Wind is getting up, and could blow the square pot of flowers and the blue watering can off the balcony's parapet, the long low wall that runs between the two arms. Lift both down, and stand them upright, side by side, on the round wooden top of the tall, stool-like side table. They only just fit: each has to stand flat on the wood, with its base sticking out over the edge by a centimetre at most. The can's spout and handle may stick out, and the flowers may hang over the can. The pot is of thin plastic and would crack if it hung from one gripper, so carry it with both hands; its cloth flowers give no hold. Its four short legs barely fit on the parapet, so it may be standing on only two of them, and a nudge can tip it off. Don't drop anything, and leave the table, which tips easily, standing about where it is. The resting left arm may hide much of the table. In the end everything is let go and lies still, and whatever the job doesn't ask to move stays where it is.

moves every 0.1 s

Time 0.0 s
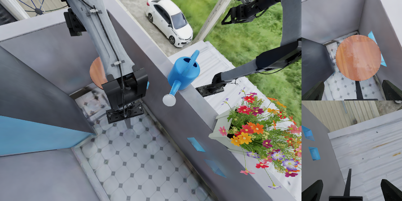C568 R624593405485589543595501532092 L456591352485587546596501529092

R497501496500499500472 L504500499500501500471
R494502493499498500472 L507500498500502499471
R489504484498496499487 L515500496500503498487
R483504476498494499500 L522499495501505498500
R480505470499493500500 L528498494502506497500
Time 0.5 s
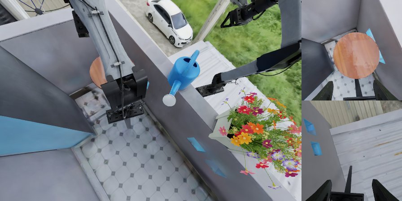C568 R619596400483591538593501537065 L459592351488589545597500526064

R481504470499494500500 L529496492502506496500
R481505470498494500500 L530496492502506496500
R481506471498494500500 L530497493503506495500
R482507470498493500500 L530497493503506495500
R483507470498493500500 L530497492503506494500
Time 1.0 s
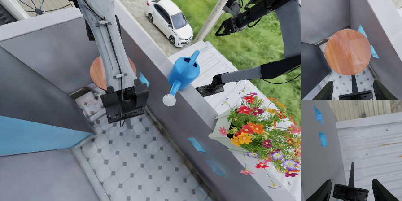C568 R611599388479592532587502549065 L470592349496589546599496517064

R484506469498493500500 L531497492502506494500
R484506470497493501500 L531498491502506494500
R485506470497493501500 L530498491502506494500
R485506469497493501500 L530498491502506493500
R486506468497493501500 L530498491502507493500
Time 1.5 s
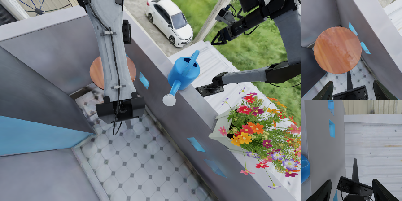C568 R603602375475594524579505561065 L481593346505589546599491507064

R487506468496493502500 L530498491502507493500
R488505468496493502500 L530498490502507493500
R488505468496493502500 L530498490502507492500
R489504467495493502500 L530498490501507492500
R490504466495493502500 L530498490501508492500
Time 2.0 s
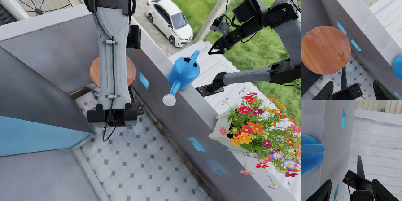C568 R597605362471595515568510572065 L492593343516588546599485496064

R492503465494493503500 L530498490501508492500
R493503465494493503500 L530498490501508492500
R495502464493492503500 L530497491501508492500
R496502463493492502500 L530496492501508491500
R498501462492492502500 L530496493501508491500
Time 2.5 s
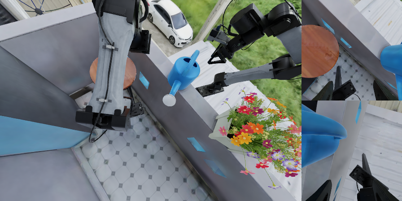C568 R594607348468595505556515581065 L503594339528587542596477483064

R499500462491493502500 L530496492502508491500
R502500462490493502500 L530495492501508491500
R504499461490492501500 L529495492501508491500
R506498461489492501500 L530495492501508491500
R508498461489492500500 L530495492500508491500
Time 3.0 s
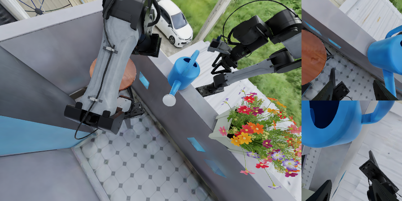C568 R594607334467594492544523587065 L513594337538584538592471472064

R511498462489493500500 L529495491500508491500
R512497463488492499500 L529495491499508491500
R514496464488493499500 L529495491499508492500
R515495466489493498500 L528495492499508492500
R511496475491496499500 L521496494499505494500
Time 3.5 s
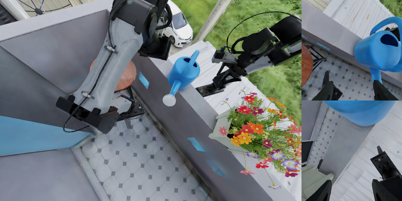C568 R600606319471592475530533589065 L525593334549581532585464461064

R510495480492497499500 L517498495498505495500
R510495482492497499500 L516497495498504495500
R510495483493496499500 L516497496499504495500
R509496485493497499500 L515497496499504495500
R507496487494497499500 L513498496499503495500
